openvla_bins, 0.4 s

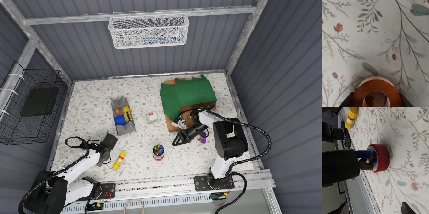R 83 199 911, -76 61 24, 40 14 90, 61. L -350 272 945, -45 25 86, 43 -78 45, 51. Camera 962, -1 -51 -86

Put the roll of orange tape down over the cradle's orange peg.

128 128 128 128 128 128 164 129 118 114 128 130 127 129
